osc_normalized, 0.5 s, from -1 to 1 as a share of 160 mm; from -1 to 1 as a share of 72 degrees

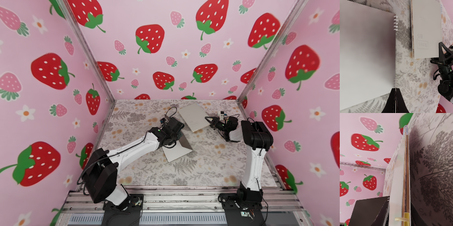R 511 -222 45, 66 74 -13, 9 -25 -96, 25. L 318 19 143, 50 -35 -79, 34 -76 55, 2. Camera -51 64 799, 64 0 -77, -1 -100 0

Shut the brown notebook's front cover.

[0.002, 0.000, 0.004, -0.001, 0.000, -0.003, 1.00, -0.026, 0.003, -0.036, -0.024, -0.012, -0.002, 0.75]
